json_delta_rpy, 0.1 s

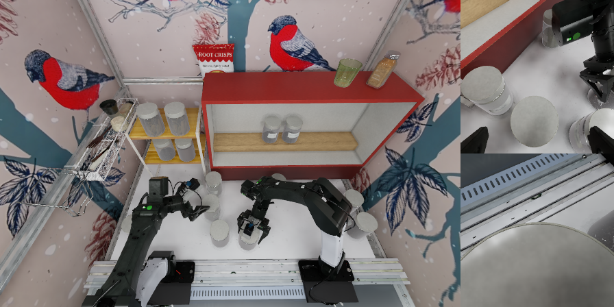R 119 -15 69, -61 33 -72, 49 87 -2, 86. L 226 179 193, 43 -74 -51, -86 -51 1, 92. Camera -123 66 883, 65 0 -76, -1 -100 0

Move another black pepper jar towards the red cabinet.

{"right": {"position": {"x": -0.4, "y": -0.2, "z": -0.1}, "grip": 0.80}}
